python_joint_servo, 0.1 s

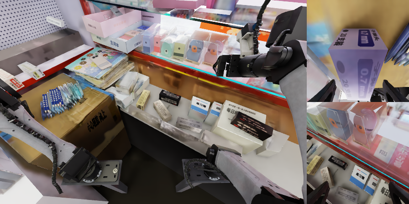R joints -18 52 65 -49 -14 -10, 272 -274 375, 82 0 -57, 0 -100 0, 93. L joints 59 118 103 -86 -4 13, 168 537 187, -15 -13 -98, 72 -70 -2, 73. Camera -104 5 624, 65 -2 -76, -2 -100 1
right.servo_j([-0.306, 0.900, 1.129, -0.861, -0.251, -0.182])
right.gripper.move(0.093)
left.servo_j([1.038, 2.051, 1.791, -1.500, -0.067, 0.231])
left.gripper.move(0.073)

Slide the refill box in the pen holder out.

left.servo_j([1.046, 2.120, 1.760, -1.470, -0.059, 0.234])
left.gripper.move(0.074)
